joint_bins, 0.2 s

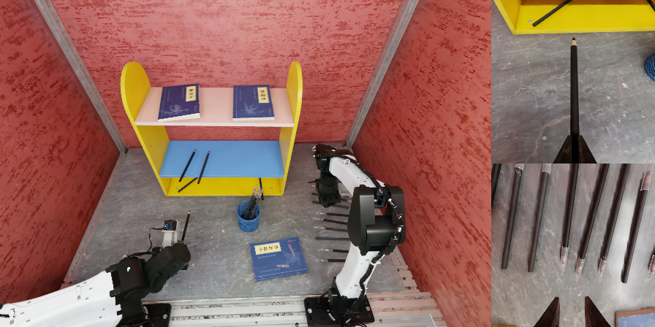R joints 0 105 81 -67 10 89, 331 -336 102, -2 -18 -98, -100 -1 2, 23. L joints -62 43 23 -34 -38 -45, 185 182 115, 76 -11 -64, -10 -99 6, 7. Camera -125 -22 855, 66 -2 -75, -3 -100 0

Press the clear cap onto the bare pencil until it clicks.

143 118 126 119 127 125 62 161 103 135 110 156 163 0
